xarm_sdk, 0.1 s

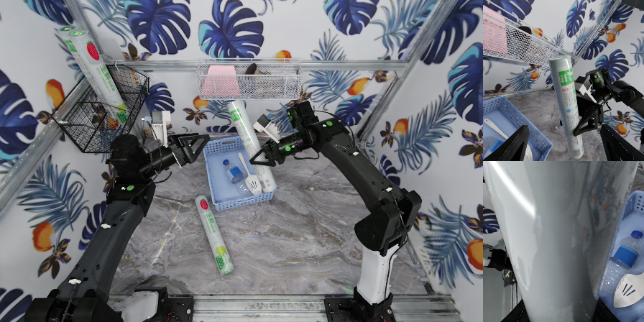R 383 11 283, 0 85 -53, 83 -30 -47, 48. L 369 176 386, 63 -78 3, -65 -51 56, 75. Camera -56 61 808, 63 0 -78, 0 -100 0
right.set_servo_cartesian([383.3, 10.9, 282.8, -138.4, -44.6, 38.2])
right.set_gripper_position(434)
left.set_servo_cartesian([369.4, 176.0, 385.6, 87.2, -56.1, 41.4])
left.set_gripper_position(679)

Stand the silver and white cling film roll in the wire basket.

right.set_servo_cartesian([381.4, 21.3, 308.9, -135.8, -50.6, 38.6])
right.set_gripper_position(52)
left.set_servo_cartesian([366.4, 161.8, 376.0, 85.7, -54.6, 37.7])
left.set_gripper_position(688)
